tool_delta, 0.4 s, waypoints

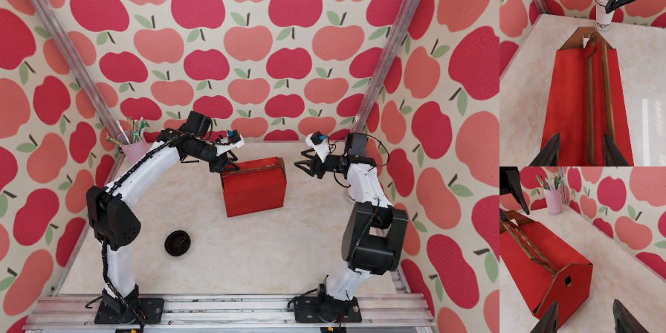R 168 623 560, -79 36 50, 53 0 84, 50. L -61 617 538, 74 65 16, 19 2 -98, 38. Camera 861, -1 76 65, 100 2 0

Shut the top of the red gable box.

R500500500499500500501 L494501507499497498501
